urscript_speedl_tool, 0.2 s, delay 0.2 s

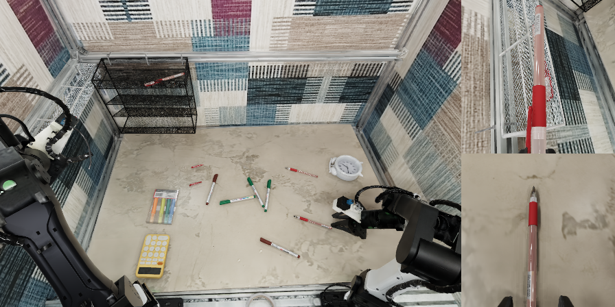R 347 821 365, -68 68 27, 35 -2 94, 32. L -425 433 359, -42 53 73, 66 73 -15, 13. Camera 880, -1 78 63, 100 1 0

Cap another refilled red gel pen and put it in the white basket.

speedl(in_tool([-0.002, 0.001, -0.002, 0.00, 0.00, 0.00]), a=5) # right
rq_move(169) # right
speedl(in_tool([-0.063, -0.036, 0.056, -0.09, -0.31, 0.04]), a=5) # left
rq_move(255) # left
